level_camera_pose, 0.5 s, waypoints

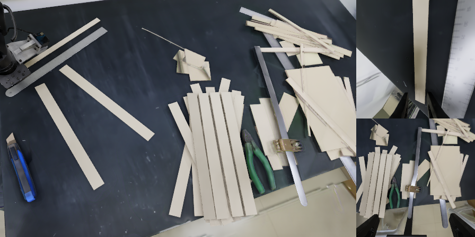R 369 295 215, -10 89 45, 98 0 22, 95. L -374 577 398, -31 88 36, 66 47 -58, 27. Camera 599, 10 89 44, 99 -11 0
R592574304490589545598500522095 L406644349469588536566547442027

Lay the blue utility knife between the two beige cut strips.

L407644351470587538566548442028
